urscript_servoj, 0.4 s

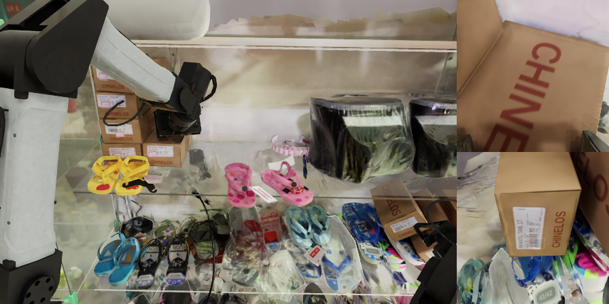R joints -57 140 29 79 -58 24, 300 -469 -121, 96 9 -28, -16 -65 -74, 82. L joints -26 109 75 -6 -39 -27, 496 153 77, 81 32 -50, 36 -93 -1, 61. Camera -245 8 336, 92 0 -40, 1 -100 2
servoj([-0.9937, 2.4404, 0.5084, 1.3844, -1.0144, 0.4124]) # right
rq_move(41) # right
servoj([-0.4451, 1.8997, 1.3127, -0.1123, -0.6874, -0.4746]) # left
rq_move(97) # left

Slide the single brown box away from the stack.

rq_move(43) # right
servoj([-0.4250, 1.9330, 1.3434, -0.1535, -0.6758, -0.5022]) # left
rq_move(102) # left
